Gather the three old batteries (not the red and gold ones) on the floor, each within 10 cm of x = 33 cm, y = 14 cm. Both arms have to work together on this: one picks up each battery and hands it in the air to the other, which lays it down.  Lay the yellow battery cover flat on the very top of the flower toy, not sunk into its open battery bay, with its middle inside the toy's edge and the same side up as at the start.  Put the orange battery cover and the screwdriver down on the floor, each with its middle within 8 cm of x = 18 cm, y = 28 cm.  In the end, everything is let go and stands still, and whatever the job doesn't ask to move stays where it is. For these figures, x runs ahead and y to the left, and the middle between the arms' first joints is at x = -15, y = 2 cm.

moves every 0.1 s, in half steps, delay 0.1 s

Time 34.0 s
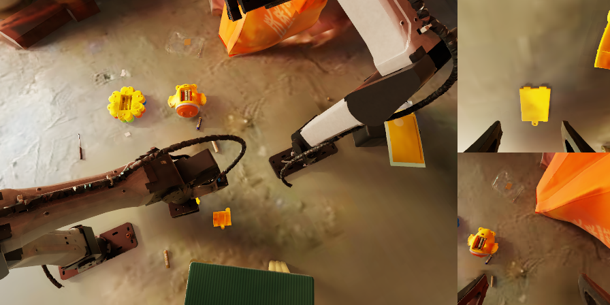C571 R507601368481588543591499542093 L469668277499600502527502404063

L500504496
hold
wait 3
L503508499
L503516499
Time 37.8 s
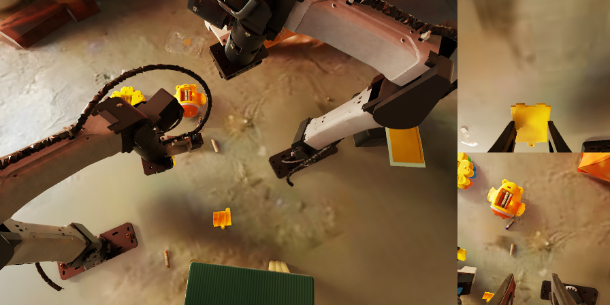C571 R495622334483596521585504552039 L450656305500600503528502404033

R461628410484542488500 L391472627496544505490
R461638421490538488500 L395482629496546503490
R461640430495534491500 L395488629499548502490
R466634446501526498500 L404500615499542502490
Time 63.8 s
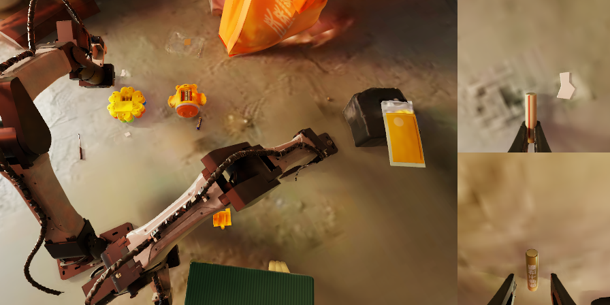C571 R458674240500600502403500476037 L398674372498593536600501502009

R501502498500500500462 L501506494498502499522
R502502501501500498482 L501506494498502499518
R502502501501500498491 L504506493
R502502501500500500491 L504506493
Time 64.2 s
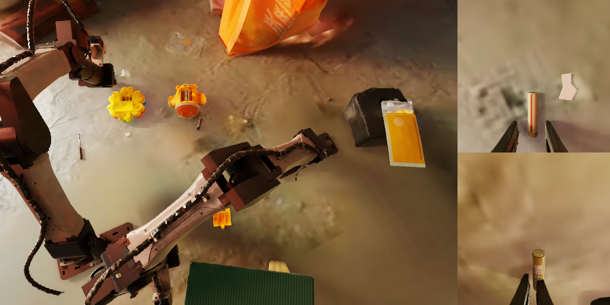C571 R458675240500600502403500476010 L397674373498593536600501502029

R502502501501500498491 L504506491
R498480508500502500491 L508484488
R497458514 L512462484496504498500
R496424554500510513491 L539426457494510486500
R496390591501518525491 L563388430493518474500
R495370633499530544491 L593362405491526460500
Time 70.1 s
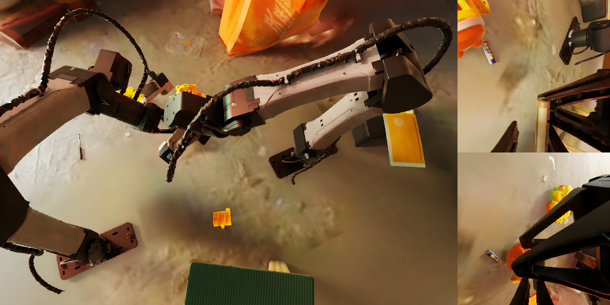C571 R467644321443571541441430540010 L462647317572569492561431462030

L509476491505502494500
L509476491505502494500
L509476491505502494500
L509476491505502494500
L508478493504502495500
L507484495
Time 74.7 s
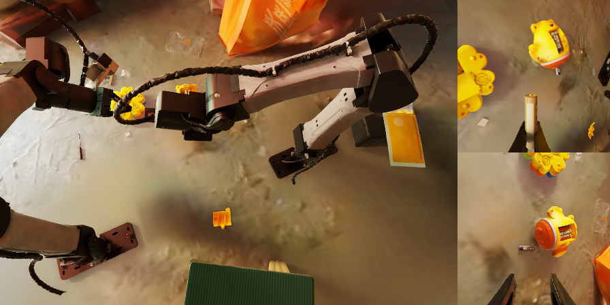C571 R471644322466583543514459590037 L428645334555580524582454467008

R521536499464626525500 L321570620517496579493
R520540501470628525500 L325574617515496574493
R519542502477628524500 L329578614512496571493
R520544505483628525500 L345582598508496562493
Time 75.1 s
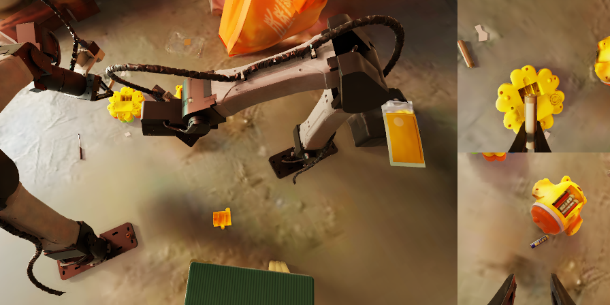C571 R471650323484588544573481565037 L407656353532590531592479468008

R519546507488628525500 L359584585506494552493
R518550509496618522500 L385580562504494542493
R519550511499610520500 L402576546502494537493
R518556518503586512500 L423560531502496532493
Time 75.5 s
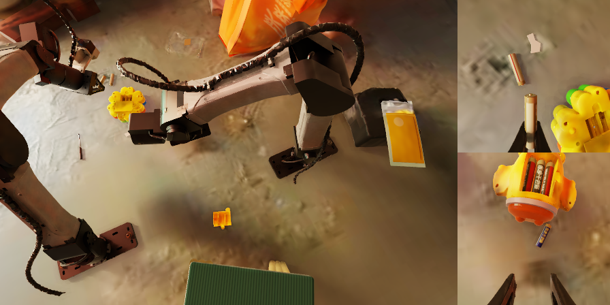C571 R470657324496589545598494521037 L396666361523592532594487470008

R520558523504564506500 L434546526503498530493
R521546521504540502500 L439536519503498530493
R518536518503524499500 L441534516503498530493
R520524510502512496500 L444534510501498530493
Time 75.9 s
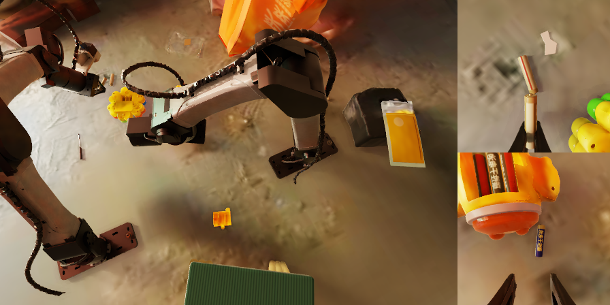C571 R469664327504589545599501490037 L394671364521592534595489470008

R524518505502506492500 L446534505498498528493
R527516504503502488500 L446534501496496527493
R530516503503500486500 L448534497494496526493
R531516504503500486500 L448534497496496527493
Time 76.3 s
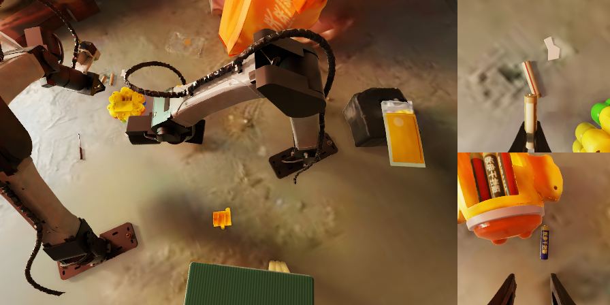C571 R468665328502589545599505486037 L394671365520591536595491470008

R532514502503500486500 L448534497496496527493
R532514502503500486500 L448534497494496526493
R532514502503500486500 L448532497494496526493
R532514502503500486500 L449532495494496526493
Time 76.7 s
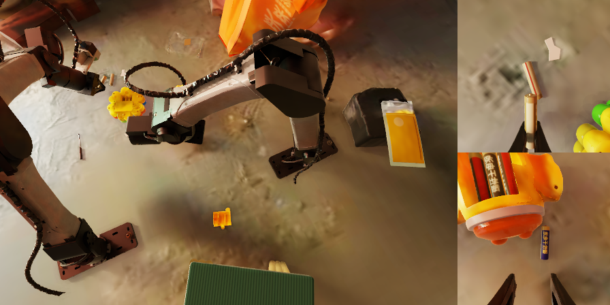C571 R468665328502589545599505485037 L394671365520591536595491470008

R532514502503500486500 L449532495494496526493
R532512502503500486500 L449532495494496526493
R534512503503498484500 L449532495494496526493
R532512502503498484500 L449532495494496526493
R532512502503498484500 L451530496495496524493
R532512502503498484500 L460522496495496520493
R532512502503498484500 L470512497497498516493
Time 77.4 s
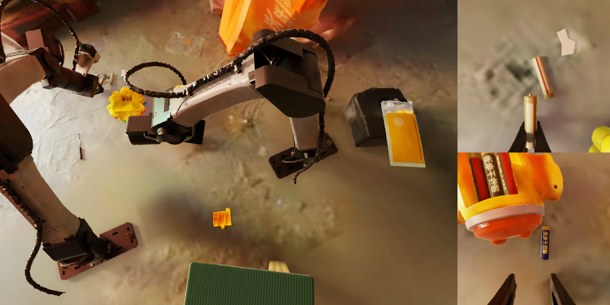C571 R468665328502589545599505485037 L391674365516592535595495470008

R531512504503498484500 L478508496497498514493
R531512504503498486500 L478508496496498513493
R525508503502498487500 L478508496496496513493
R519504502502498492500 L479508497497496512493
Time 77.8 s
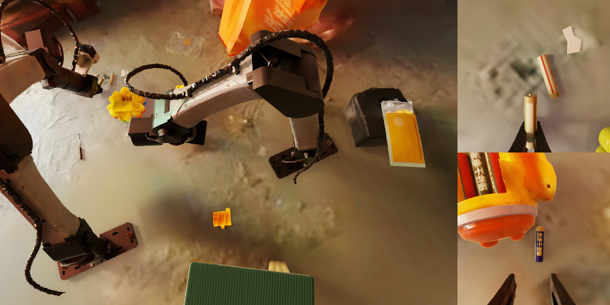C571 R470667328505589545599502485037 L390674365515592535595496470008

R514500503502498492500 L479508497497496512493
R514500503502498492500 L479508497497496512493
R514500503502498492500 L479508497497496512493
R514500503502498492500 L480508495497496512493
R513500502501498494500 L482508496497496512493
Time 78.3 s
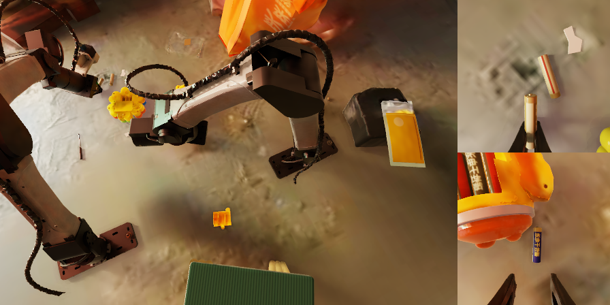C571 R471667328506589545599501485037 L390674365514592535595497470008

R512500503503498495500 L485508495496498509493
R510500503 L487508494496498507493
R510500503 L489506495496498507493
R510500503 L490506493496498507493
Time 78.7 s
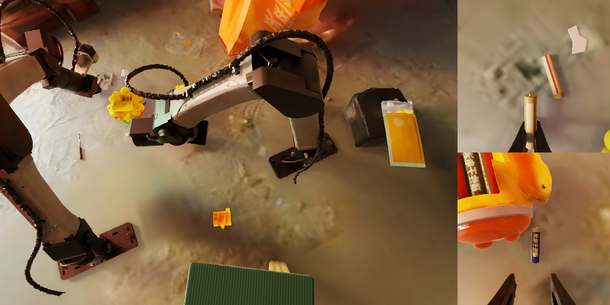C571 R471667328506589545599501485037 L389674366513593535595498470008

R510500503 L490506493495498506493
R510502503 L490508493495498506493
R508500502 L492506494496498505493
R506500501 L492506494496498505493
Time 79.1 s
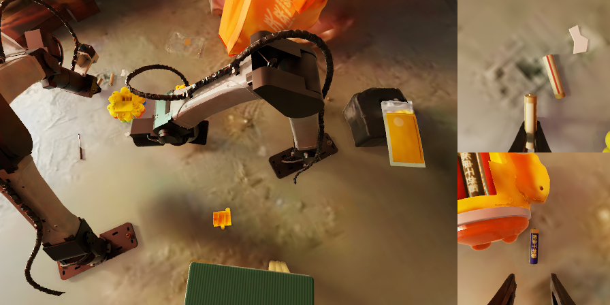C571 R472667328507589546599500485037 L389674366512593536595499470008

L492508494496498505493
L490508493496498505493
R504504506499502497500 L492506494496498505492
R504510511499506497500 L492506494496498505493
R504520515499506497500 L490508493496498505492
R503528521501508498500 L492508494496498505492
R500528518500506500500 L490506493496498505492
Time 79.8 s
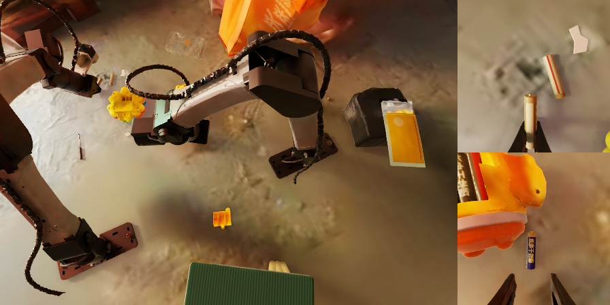C571 R473668329509588546599498484037 L389674366512593536595499470008

R495526515 L492506494496498505492
R492518512 L490508493496498505492
R491514509 L490508493496498505492
R492510507 L492506494496498505492
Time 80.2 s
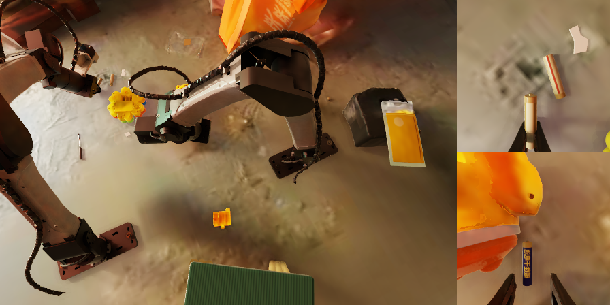C571 R474672331511588545598497481037 L389674366512593536595499470008

R493506505 L490506493496498505492
R494504504 L490506493495498506492
R494504504 L490506493496498505492
R494504504 L492506494496498505493
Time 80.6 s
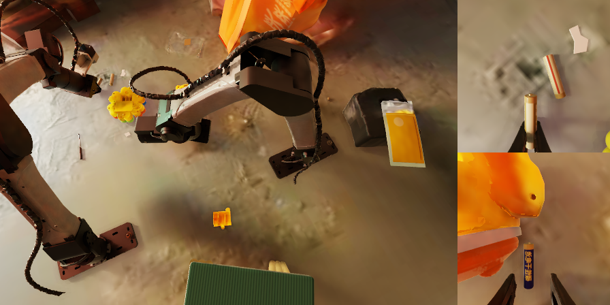C571 R473672332511588545598498481037 L389674366512593536595499470008

R494504504 L492506494496498505492
R494504504 L490508493496498505493
R494504504 L492508494496498505492
R496502503 L492506494496498505492
L490506493496498505493
L492508494496498505492
L492508494496498505492
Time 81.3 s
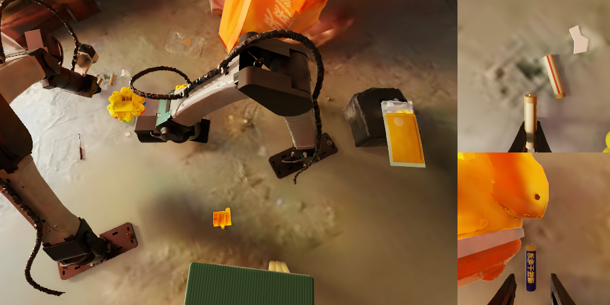C571 R473673332510589545598498481037 L389674366512593536595499470008

L490506493496498505492
L492506494496498505492
L492508494496498505492
L492508494496498505493
L490506493496498505493
L490506493496498505493
L492506494496498505492
L490506493496498505492
L490506493496498505493
L490506493496498505492
L490508493495498506493
L490506493495498506492
L492506494496498505492
R500500500500500500463 L492506494496498505523
R498500499499500502463 L492506494496498505523
R500500500500500500482 L493506492496498505518
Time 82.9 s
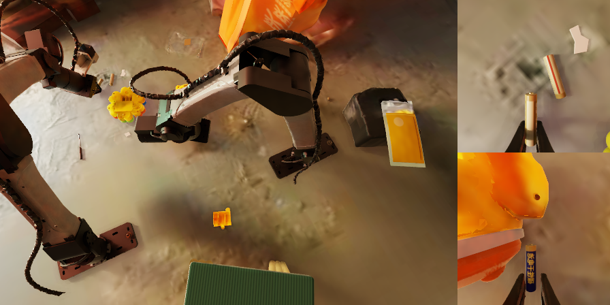C571 R473673332510588545598498481010 L388674366511593536596500470030

R500498500500500500491 L495508493496498505500
R498498499500500500491 L495508493
R498498499499500502491 L495508493
R498478490497494501491 L497492492
R496456480498488499491 L499478488
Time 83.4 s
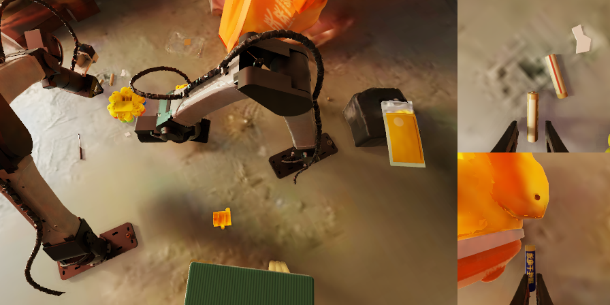C571 R473673332510588546598498482010 L388674366511593536596500470030

R494428471487456496491 L516448477495500497500
R492402465477426493491 L531420464495502491500
R489398463472398493491 L557394448494502479500
R492412465470382492491 L579374443499502470500
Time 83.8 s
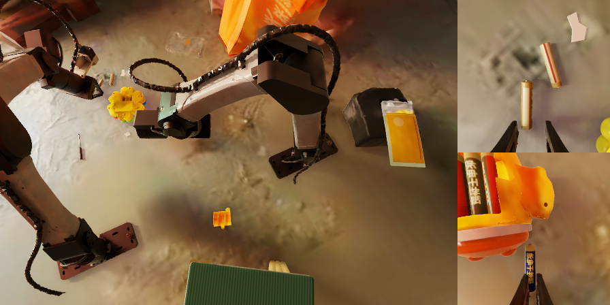C571 R473664330503590543600496501010 L389672362512594531596497471030

R497440470478372491491 L600376431499502462500
R501460476484366492491 L615394418493502454500
R493466477494364499491 L626416410487504449500
R481460475499360511491 L629424409485504448500
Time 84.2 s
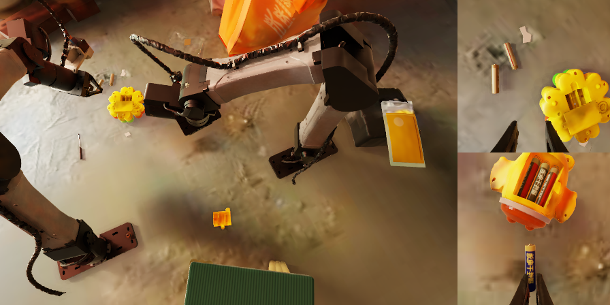C571 R475654328486595529578493562010 L402655352528591530593481469030

R474458476510360520491 L630428407483504447500
R468458478516360526491 L630424407485504448500
R464458478528362529491 L631424408485506448500
R459456480536364535491 L631428408482508449500
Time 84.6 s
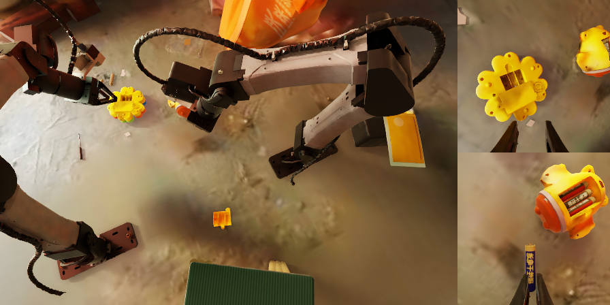C571 R477650327466592519528491596010 L419649340548585522586459469030

R459456480545368540491 L631434408482512451500
R458452482552372543491 L629438409481516453500
R454448480560376545491 L622444415480518459500
R450446480566380548491 L615448420482520464500
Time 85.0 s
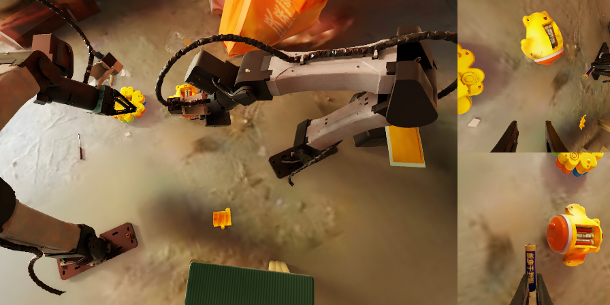C571 R478649326450585513480473594010 L435644330563577512575443467030

R448448479564392547491 L600454431486520473500
R449448477562402546491 L591462437488520479500
R439452470549420542491 L573466451493518483500
R433456465537432538491 L562472459495516488500
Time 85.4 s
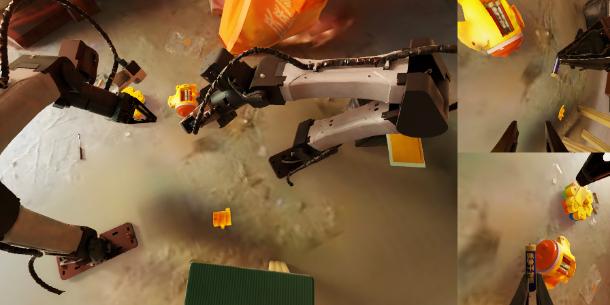C571 R476648326434575508446446564010 L449642322571570499565434462030

R434462466523450531491 L545478471495510491500
R443474466511464523491 L535482479497508492500
R458476468502474519491 L523482485497504492500
R466474470498482517491 L517480488497502492500
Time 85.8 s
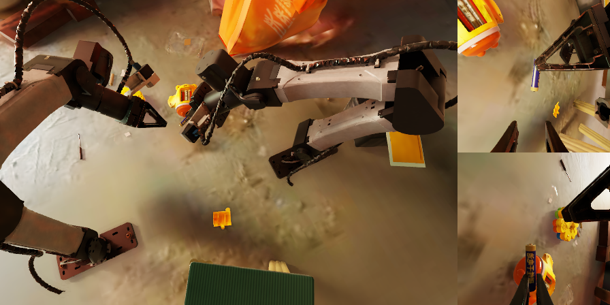C571 R471647325428569504439434545010 L455641319572570494562433459030

R472472475497486516491 L514482489497502492500
R476472477497486516491 L514482489497502492500
R477474478495488515491 L514482489497500492500
R477474478496488513491 L514482489497500492500
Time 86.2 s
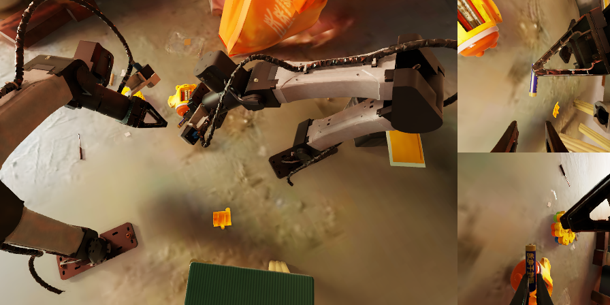C571 R470647324427568503439433543010 L455641319572569494562433459030

R477476478496488513491 L514482489497502492500
R479476479494488513491 L512482488497502492500
R479476479494488513491 L512482488497502492500
R479476479494488513491 L514482489499502493500
R479476479494488513491 L514482489499502493500
R479476479494490513491 L513482491499502493500
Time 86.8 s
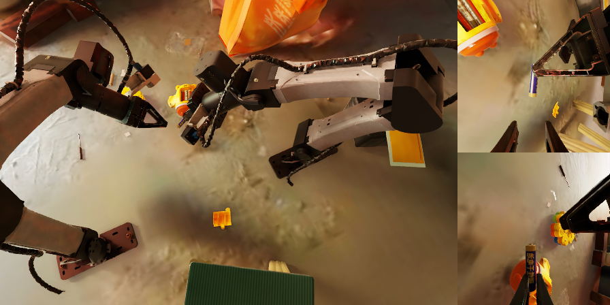C571 R470646324427568503439433542010 L455641319572569494562433459030

R480478481496490513491 L512482488497502492500
R483480485497492512491 L512482488497502492500
R487484489496494507491 L514482489499502493500
R490488488497496505491 L513482491499502493500
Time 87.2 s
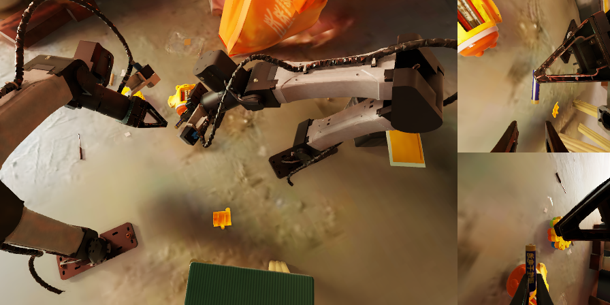C571 R468645323425566500440431542010 L455641319572569494562433459030

R491488491497496505491 L513482491499502493500
R491488491497496505491 L512482488499502493500
R491488491497496505491 L512482488499502493500
R491488491497496505491 L512482488499502493500
R491488491497496505491 L512482488497502492500
R492488494497498505491 L512482488497502492500
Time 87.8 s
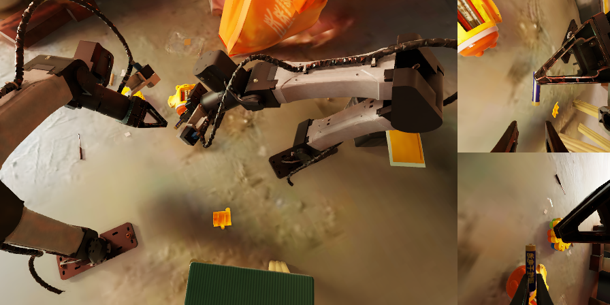C571 R468645322424565499440431541010 L455641319572569494561432459030

R494490495 L512484490498502495500
R495492497 L511484492
R496494498 L509486491
R496494500 L509486491
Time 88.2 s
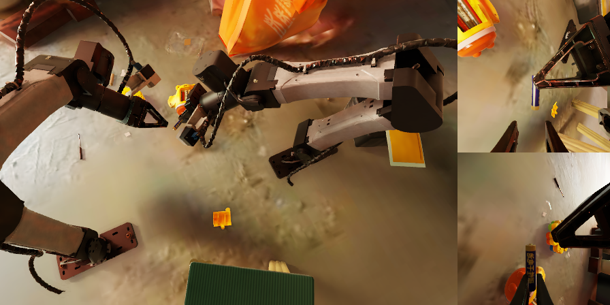C571 R468644321423564498441431541010 L456641319573569494561432459030

R498494499 L509486491
R498496499 L508486493
R498496499 L516492494
R498496499 L524500496
R498496499 L530508497
R498496499 L533516496
R497496501 L530518497
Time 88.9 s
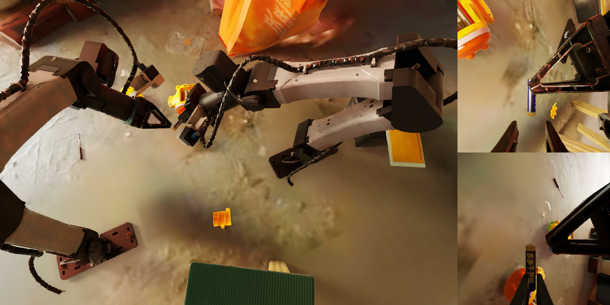C571 R467644321423564498441431541010 L459642318573568493560432458030

R499496502 L527516500
R499496502 L521510502
L516506499
L512504497
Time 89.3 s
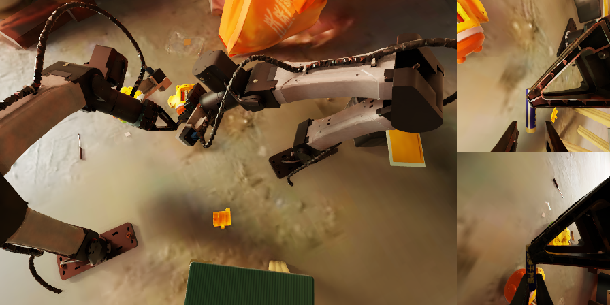C571 R467644321423564498441431542010 L462644318573568493560431459030

L509502495
L506500496
L506500496
L507498495
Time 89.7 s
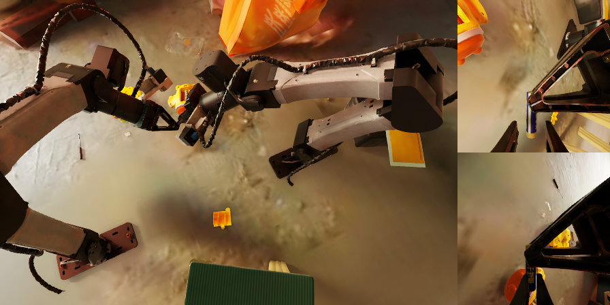C571 R467644321423564498441430542010 L462645319573568493560431459030

L507498495
L507500495
L507498495
L505498494
L505498494
L505500494
L505500494
L505498494
L505500494
L505498494
L505500494
L505498494
L505500494
L505498494
L505498494
L505498494
L505500494
L505500494
L505500494
L505498494
L504498495497500496470
L504498495499500497470
L504498497499500497488
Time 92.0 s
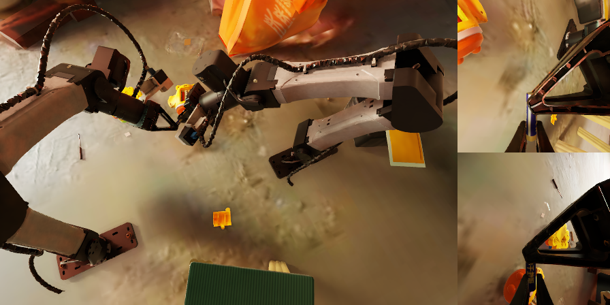C571 R467644321423564498441431542010 L462645318573568493560431459010

L504496497499500497493
L503496499499500497493
L504496497499500497493
L504496497
L503496499
L503496499
L503496499
L503496499
L504496497
L504496497
L503496499
L503496499
L503496499
L503496499
L503496499
L503496499
L503496499
L503496499
L503496499
L503496499
L503496499
L503498499
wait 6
R498500499500500500540
R498500499500500500540
R500500500500500500540
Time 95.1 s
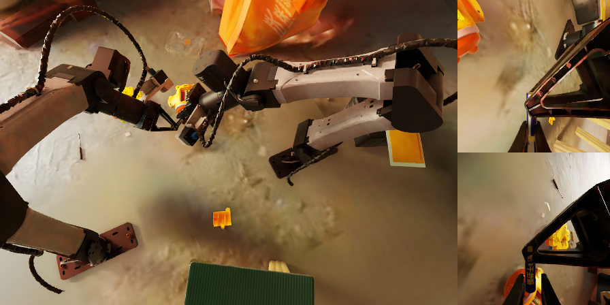C571 R467644321423564498441430542033 L463644318575566492558429460008

R500502500500500500525 L496504500
R501502498500498500519 L495506502502500505493
R502502496498498499508 L493506501502500505493
R502504496 L495506502502500505493
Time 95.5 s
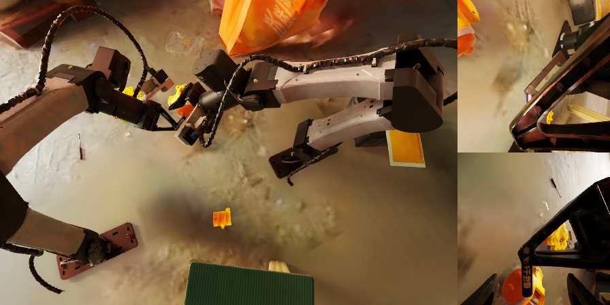C571 R467643322422563499442430541071 L464644318576565492557428460008

R503504495 L495506502502500505493
R503504495 L493506501502500505493
R515498496499500497500 L474506498503494508493
R527490500 L455504496503486512493
R554486480493498488500 L422510529509474531493
R579492461487494476500 L392510570517462548493
